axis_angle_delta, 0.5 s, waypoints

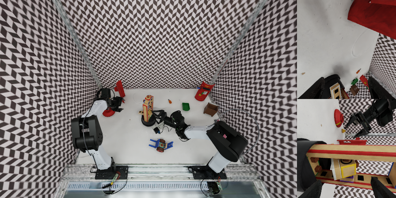R 335 30 137, 52 83 -19, 9 16 98, 79. L 451 286 114, 49 -43 -76, 78 -18 60, 70. Camera -44 66 797, 63 1 -78, 0 -100 -1

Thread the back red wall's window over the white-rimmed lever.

right position: 0.0 0.0 0.0; rotation: -0.29 0.40 -0.87 0.1; gripper: 8.0
left position: 5.4 10.6 5.7; rotation: -0.23 -0.96 0.13 34.7; gripper: 6.4
